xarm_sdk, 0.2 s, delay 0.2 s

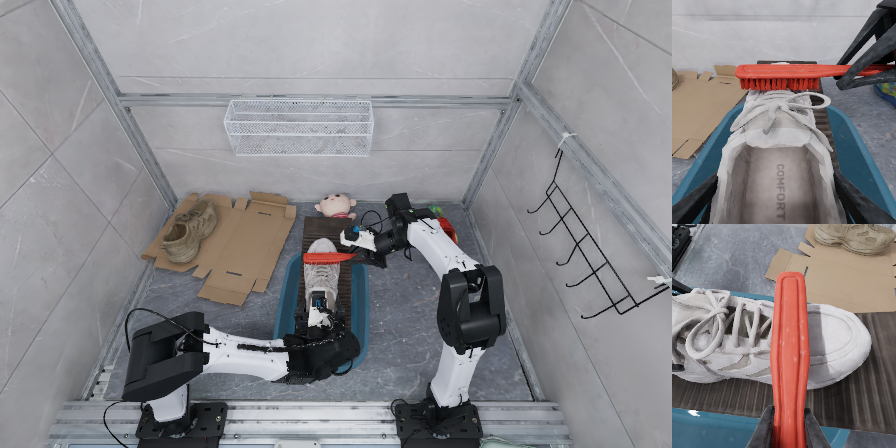R 358 -100 181, 2 77 -64, 100 4 7, 19. L 246 -20 147, 97 1 -24, 1 -100 1, 77. Camera -129 -52 899, 65 -1 -76, 0 -100 1
right.set_servo_cartesian([358.1, -100.5, 181.1, 173.4, -49.9, 97.2])
right.set_gripper_position(174)
left.set_servo_cartesian([246.2, -19.9, 147.4, 177.4, -76.3, 3.2])
left.set_gripper_position(697)

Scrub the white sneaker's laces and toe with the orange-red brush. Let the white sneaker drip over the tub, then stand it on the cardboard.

right.set_servo_cartesian([379.1, -100.9, 171.1, 164.3, -48.6, 103.5])
right.set_gripper_position(0)
left.set_servo_cartesian([246.0, -20.0, 147.1, 177.5, -76.3, 3.2])
left.set_gripper_position(330)
